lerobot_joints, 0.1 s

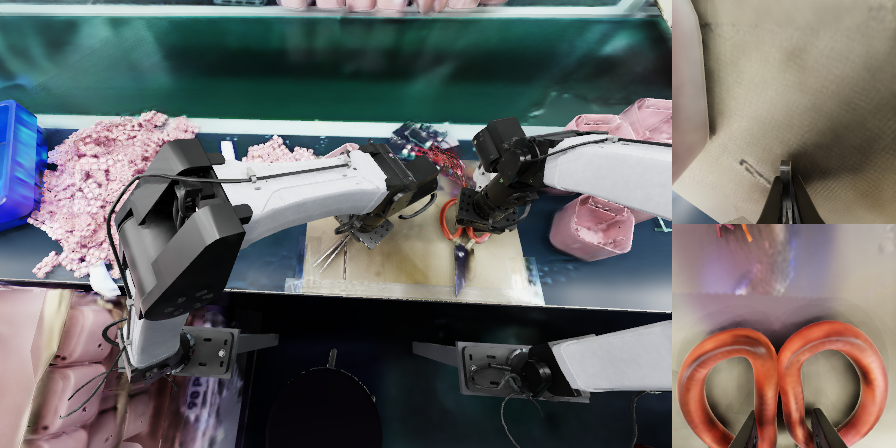R joints 12 100 55 -46 0 26, 272 -249 14, -1 0 -100, -23 -97 0, 37. L joints -56 128 96 -61 -10 -14, 254 -11 14, 12 15 -98, -66 -73 -19, 8. Camera 48 3 565, 36 5 -93, 5 -100 -3
{"right_j1.pos": 12.5, "right_j2.pos": 99.6, "right_j3.pos": 55.1, "right_j4.pos": -46.1, "right_j5.pos": -0.1, "right_j6.pos": 25.5, "right_grip.pos": 39, "left_j1.pos": -56.1, "left_j2.pos": 127.9, "left_j3.pos": 95.7, "left_j4.pos": -61.3, "left_j5.pos": -10.3, "left_j6.pos": -14.4, "left_grip.pos": 8}

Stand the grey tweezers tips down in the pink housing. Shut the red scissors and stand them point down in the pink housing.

{"right_j1.pos": 12.6, "right_j2.pos": 97.5, "right_j3.pos": 56.0, "right_j4.pos": -49.0, "right_j5.pos": -0.1, "right_j6.pos": 26.1, "right_grip.pos": 0, "left_j1.pos": -56.4, "left_j2.pos": 127.2, "left_j3.pos": 97.1, "left_j4.pos": -63.4, "left_j5.pos": -10.2, "left_j6.pos": -15.2, "left_grip.pos": 0}
